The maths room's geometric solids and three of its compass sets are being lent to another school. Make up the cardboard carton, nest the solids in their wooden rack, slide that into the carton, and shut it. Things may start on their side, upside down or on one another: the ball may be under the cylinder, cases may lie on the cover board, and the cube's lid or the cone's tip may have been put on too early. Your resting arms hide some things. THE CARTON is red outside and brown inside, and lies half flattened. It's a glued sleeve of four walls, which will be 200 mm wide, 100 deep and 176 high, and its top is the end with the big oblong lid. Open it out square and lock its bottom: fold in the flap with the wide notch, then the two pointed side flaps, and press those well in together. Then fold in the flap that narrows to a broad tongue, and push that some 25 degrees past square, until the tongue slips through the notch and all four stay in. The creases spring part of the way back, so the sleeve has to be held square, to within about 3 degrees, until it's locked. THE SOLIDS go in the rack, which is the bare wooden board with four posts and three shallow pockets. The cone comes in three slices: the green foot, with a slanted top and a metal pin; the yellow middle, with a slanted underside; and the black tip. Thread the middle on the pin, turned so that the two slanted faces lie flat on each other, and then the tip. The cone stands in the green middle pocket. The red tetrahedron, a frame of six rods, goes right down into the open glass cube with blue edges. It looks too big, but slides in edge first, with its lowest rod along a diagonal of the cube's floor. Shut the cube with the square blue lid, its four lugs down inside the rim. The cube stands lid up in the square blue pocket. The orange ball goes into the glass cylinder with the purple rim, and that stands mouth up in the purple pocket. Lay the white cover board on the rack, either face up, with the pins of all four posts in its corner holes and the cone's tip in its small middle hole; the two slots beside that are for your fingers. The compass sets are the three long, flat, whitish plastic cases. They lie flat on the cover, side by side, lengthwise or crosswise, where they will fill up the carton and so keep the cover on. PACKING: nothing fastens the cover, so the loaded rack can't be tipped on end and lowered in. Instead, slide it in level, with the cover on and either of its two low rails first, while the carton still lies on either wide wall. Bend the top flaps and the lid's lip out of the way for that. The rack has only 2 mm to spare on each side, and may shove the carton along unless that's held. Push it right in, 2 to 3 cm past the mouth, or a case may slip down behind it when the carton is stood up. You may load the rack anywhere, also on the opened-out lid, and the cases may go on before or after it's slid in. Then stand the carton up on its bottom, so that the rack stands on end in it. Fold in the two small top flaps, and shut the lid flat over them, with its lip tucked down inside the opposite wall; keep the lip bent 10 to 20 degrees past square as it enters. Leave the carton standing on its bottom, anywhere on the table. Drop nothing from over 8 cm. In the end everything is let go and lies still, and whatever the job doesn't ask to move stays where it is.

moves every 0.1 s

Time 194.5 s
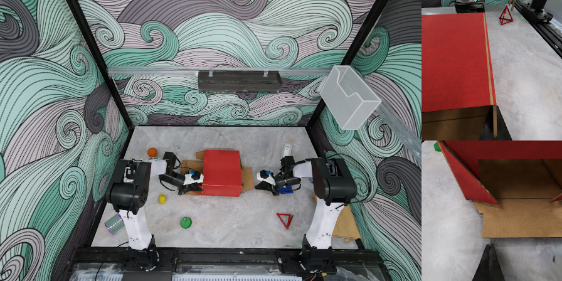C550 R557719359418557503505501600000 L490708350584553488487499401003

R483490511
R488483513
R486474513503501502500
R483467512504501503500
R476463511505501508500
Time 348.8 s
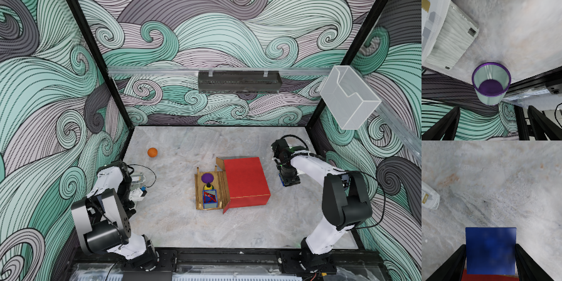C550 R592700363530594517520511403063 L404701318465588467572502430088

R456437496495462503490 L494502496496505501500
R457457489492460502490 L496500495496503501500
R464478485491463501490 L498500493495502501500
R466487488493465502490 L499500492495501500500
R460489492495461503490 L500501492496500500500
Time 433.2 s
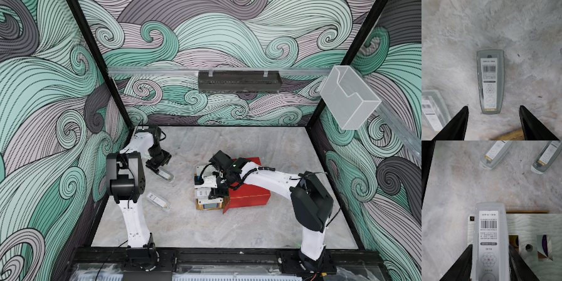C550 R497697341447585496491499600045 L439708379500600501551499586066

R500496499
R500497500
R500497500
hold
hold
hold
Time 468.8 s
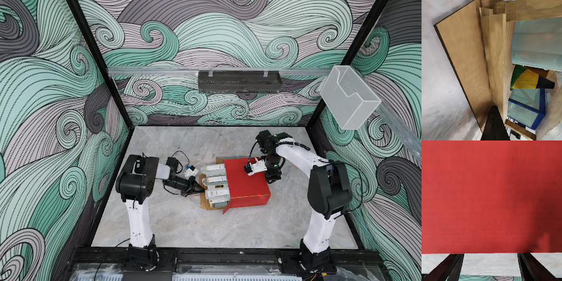C550 R567700364505600501491499600069 L493720354586551492551414498000

L500500502
hold
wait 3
L500498501
L504499502
L509500504501500501500
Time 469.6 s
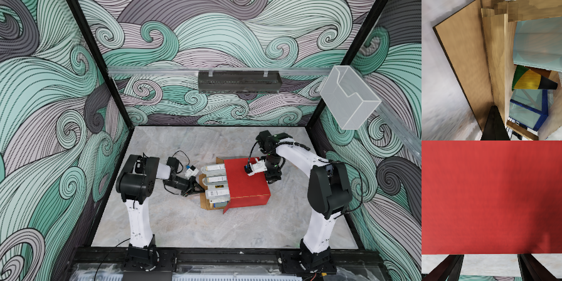C550 R567700364505600501491500600069 L493720354585552493552414497000

L515500505
L521500506501500502500
L523500506
L523499507501498502500
L523500508501497502500
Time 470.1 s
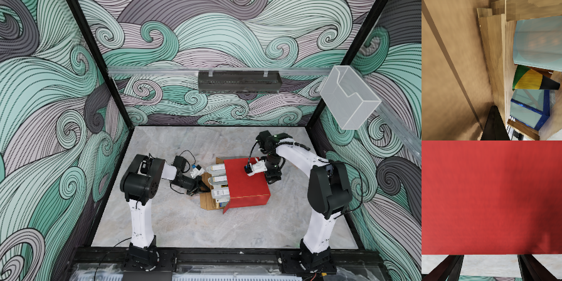C550 R567700363505600500491500600069 L500720355584553491553415496000

L523499509501496502500
L523499509501495502500
L523499509501495502500
L521499509501494502500
L520499509501494502500
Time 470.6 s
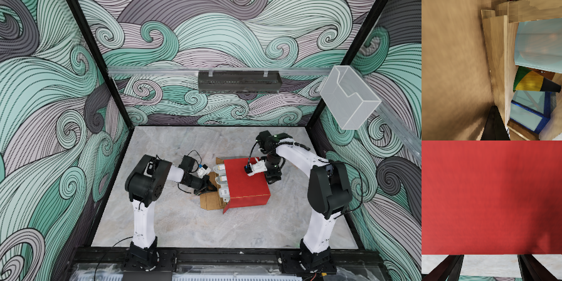C550 R567700363505600500491500600069 L509720356583556494556417498000

L520499509501493502500
L520499509502493502500
L520499510502492502500
L520499510502492502500
L520499510502491502500
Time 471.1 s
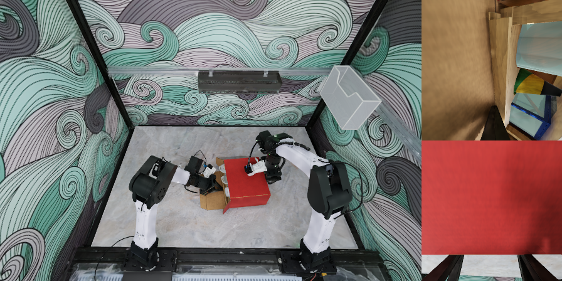C550 R567700363505600500491500600069 L516720357581558499558419502000

L520499509501490502500
L520499509501489502500
L520499509501488502500
L518499509501488502500
L515499509501489502500
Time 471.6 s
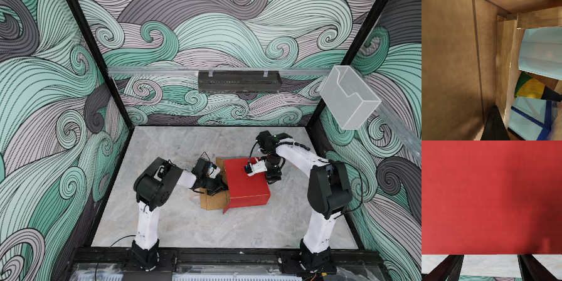C550 R567700363505600500491500600069 L524720358579561507561421508000

L514499509501489502500
L513499508501488501500
L510499508501490501500
L506499507502493500500
L505498506502495500500
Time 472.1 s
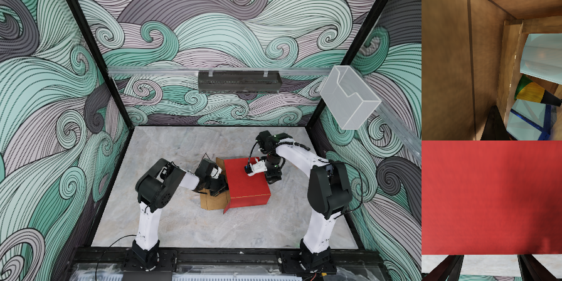C550 R567700363506600501491500600069 L526720358577563512562422514000

L505498506503496500500
L505498506503497500500
L505498506504497500500
L505498506504497500500
L505498506504497500500
L505498506504497500500
L505498506504497500500
L505498506504497500500
L505498506504497500500
L505498506504497500500
L495494505504497500500
L484491504504497500500
L474487502504497500500
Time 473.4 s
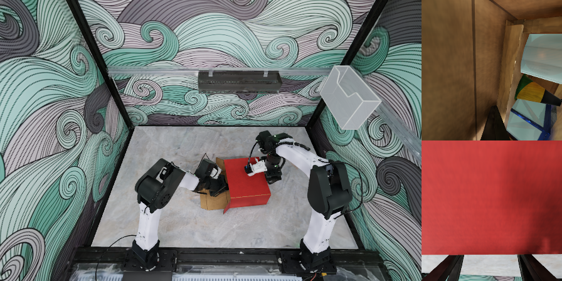C550 R567700363506600501491500600069 L526720358576563512562423514000

L466484501503498500500
L463476503503498499500
L464471501
L475472501506495500528
L484475503510490501528
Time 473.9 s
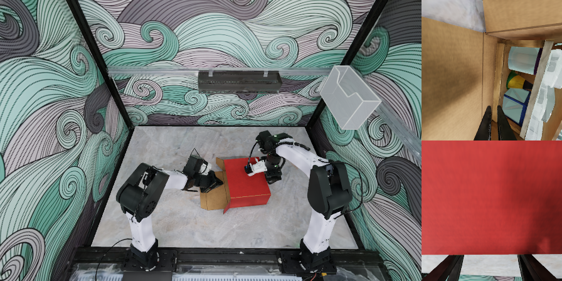C550 R567700363506600500491500600069 L515711360576562519560421513009

L491480510515482500519
L495480519519474498500
L497475528523467492500
L496467534527461486500
L493460537527459478500
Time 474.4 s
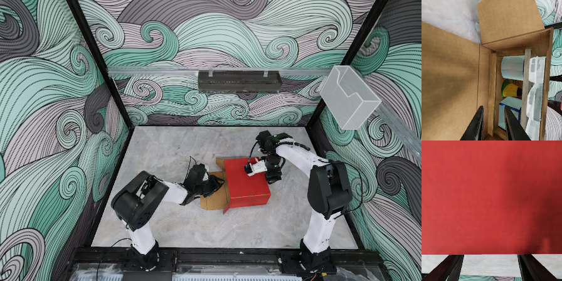C550 R567700363505600500491500600069 L515708360568554549556418512028

L490456537527458473500
L486460533523462471500
L484463527520466472500
L483466521515476478500
L485470516511483484500
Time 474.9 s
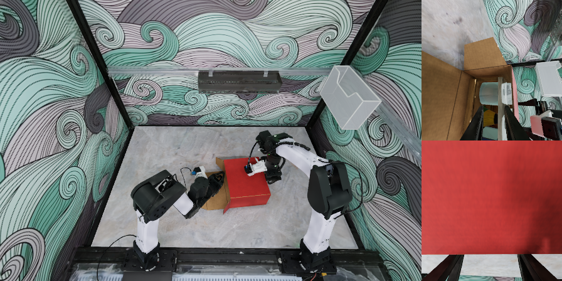C550 R567700363505600500491500600069 L515700368556525579531405508028

L486478511507489489500
L488487507504492493500
L489493505503494496500
L490497503502495497500
L492499502501496498500
